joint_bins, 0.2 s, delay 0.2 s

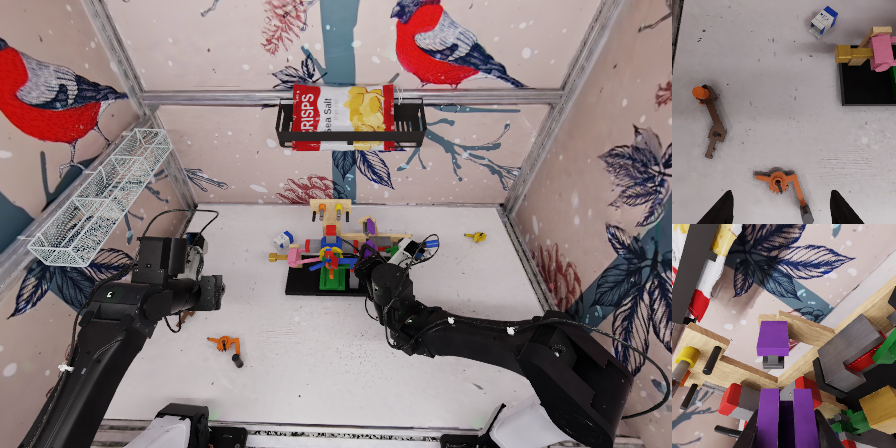R joints 47 88 42 35 35 61, 367 -58 206, 97 19 -15, -1 -58 -82, 30. L joints -3 53 59 -58 -2 -3, 248 294 218, 61 0 -79, 0 -100 0, 60. Camera -120 -6 802, 70 4 -72, 3 -100 -2

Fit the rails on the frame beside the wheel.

125 131 131 128 125 128 53 128 128 128 128 128 128 167
